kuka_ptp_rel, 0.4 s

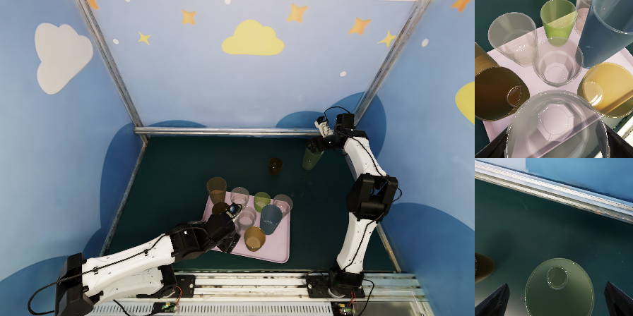R joints -7 124 117 -46 -17 -21, 560 -325 175, 60 22 -77, 34 -94 0, 97. L joints -64 56 42 -38 -14 -18, 161 82 138, 49 -41 -77, -64 -77 0, 83. Camera -115 65 879, 64 -1 -77, 0 -100 2

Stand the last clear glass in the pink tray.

R: PTP_REL {A1 -0.24, A2 -0.31, A3 -1.86, A4 1.67, A5 -0.13, A6 -0.19}
R: GRIP(97.6)
L: PTP_REL {A1 0.14, A2 0.03, A3 -1.80, A4 1.86, A5 0.22, A6 0.03}
L: GRIP(69.9)
